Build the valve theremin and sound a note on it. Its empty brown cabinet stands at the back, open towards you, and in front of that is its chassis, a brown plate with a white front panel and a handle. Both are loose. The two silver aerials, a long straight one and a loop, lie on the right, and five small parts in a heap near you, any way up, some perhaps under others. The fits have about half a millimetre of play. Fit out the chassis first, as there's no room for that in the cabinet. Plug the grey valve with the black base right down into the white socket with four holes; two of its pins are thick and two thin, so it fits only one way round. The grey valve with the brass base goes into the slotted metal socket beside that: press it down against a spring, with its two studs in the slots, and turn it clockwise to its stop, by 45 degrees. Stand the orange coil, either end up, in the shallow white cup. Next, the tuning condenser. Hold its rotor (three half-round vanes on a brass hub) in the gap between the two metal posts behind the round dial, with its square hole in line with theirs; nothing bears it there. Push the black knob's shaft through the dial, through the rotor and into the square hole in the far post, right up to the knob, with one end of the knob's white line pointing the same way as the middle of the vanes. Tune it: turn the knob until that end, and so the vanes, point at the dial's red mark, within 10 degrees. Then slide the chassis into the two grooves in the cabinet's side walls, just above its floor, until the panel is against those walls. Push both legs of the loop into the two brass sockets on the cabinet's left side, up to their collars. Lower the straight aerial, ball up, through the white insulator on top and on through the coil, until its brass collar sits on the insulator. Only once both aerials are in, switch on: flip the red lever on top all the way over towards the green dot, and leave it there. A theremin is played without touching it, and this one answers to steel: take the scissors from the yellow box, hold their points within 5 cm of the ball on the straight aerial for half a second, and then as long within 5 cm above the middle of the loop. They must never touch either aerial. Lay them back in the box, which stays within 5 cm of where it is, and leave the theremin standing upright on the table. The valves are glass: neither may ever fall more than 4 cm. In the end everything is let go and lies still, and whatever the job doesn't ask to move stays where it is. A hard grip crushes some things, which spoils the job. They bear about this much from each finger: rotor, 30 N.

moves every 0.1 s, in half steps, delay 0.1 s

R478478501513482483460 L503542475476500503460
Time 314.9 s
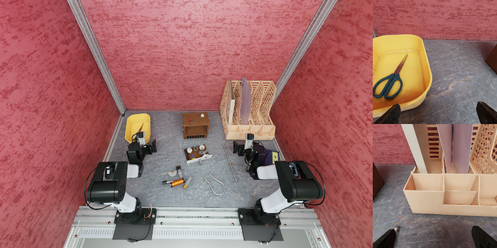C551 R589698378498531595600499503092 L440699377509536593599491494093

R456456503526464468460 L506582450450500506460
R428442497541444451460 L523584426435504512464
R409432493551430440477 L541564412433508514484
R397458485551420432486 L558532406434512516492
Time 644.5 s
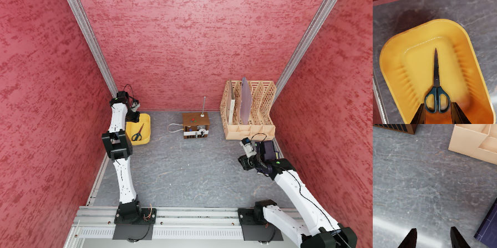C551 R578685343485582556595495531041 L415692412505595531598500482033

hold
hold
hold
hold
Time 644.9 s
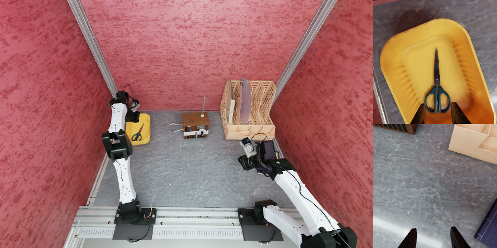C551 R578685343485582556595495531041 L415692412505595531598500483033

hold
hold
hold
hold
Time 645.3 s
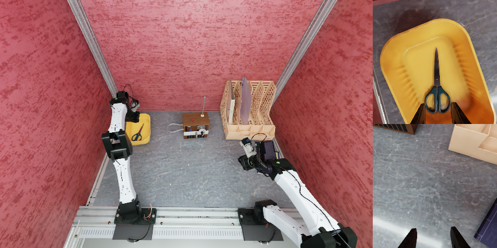C551 R578685343485582556595495531041 L415692412505595531598500483033

hold
hold
hold
hold
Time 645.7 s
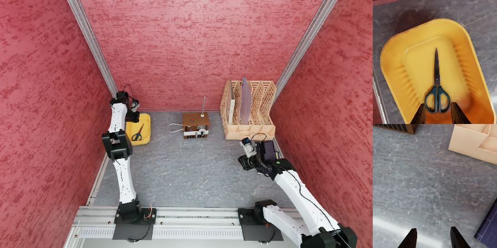C551 R578685343485582556595495531041 L415692412505595531598500483033

done
